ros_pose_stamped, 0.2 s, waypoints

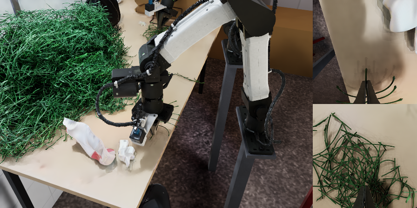R 321 -365 49, 29 25 -92, 70 -71 3, 2. L 305 278 27, -2 -1 -100, 94 -33 -2, 3. Camera 258 886 646, 5 -76 -65, -100 -6 0
right_pose: {position: {x: 0.3207, y: -0.3646, z: 0.0488}, orientation: {x: -0.905, y: -0.376, z: -0.188, w: 0.060}}
right_gripper: {position: 0.0018}
left_pose: {position: {x: 0.3046, y: 0.2782, z: 0.0271}, orientation: {x: -0.816, y: -0.578, z: 0.009, w: 0.003}}
left_gripper: {position: 0.0027}

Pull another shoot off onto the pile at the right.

right_pose: {position: {x: 0.3131, y: -0.3575, z: 0.0444}, orientation: {x: -0.902, y: -0.375, z: -0.198, w: 0.084}}
right_gripper: {position: 0.0000}
left_gripper: {position: 0.0000}
